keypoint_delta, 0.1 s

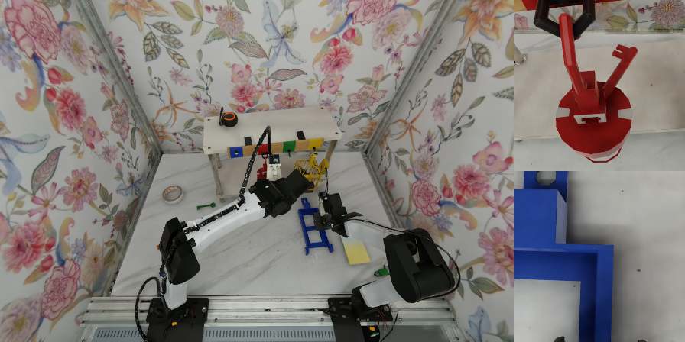R 261 852 435, -5 87 50, 99 0 10, 39. L 36 620 466, -12 54 83, 99 7 10, 33. Camera 878, -1 77 64, 100 1 0

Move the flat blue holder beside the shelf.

R500501500505499499496500498 L495476496504481512495488507
